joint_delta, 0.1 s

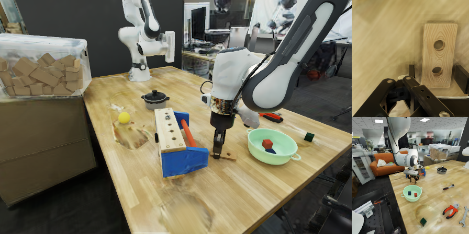R joints 3 35 14 -126 -20 159 -1, 508 185 12, 0 1 -100, -55 84 1, 59. Camera 217 594 426, 69 -53 -49, -61 -79 -1

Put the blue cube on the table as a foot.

R499496501496500500500499
